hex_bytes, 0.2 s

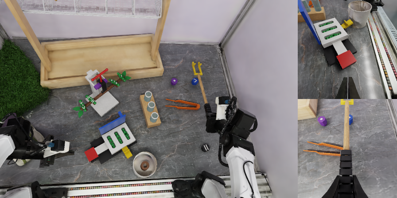R 351 758 300, -10 68 73, 99 7 8, 20. L -205 772 133, 84 55 5, 6 0 -100, 0. Camera 865, 10 90 43, 99 -11 0

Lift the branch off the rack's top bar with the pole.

76D95081D77B897852FFF800800800800800800FFF
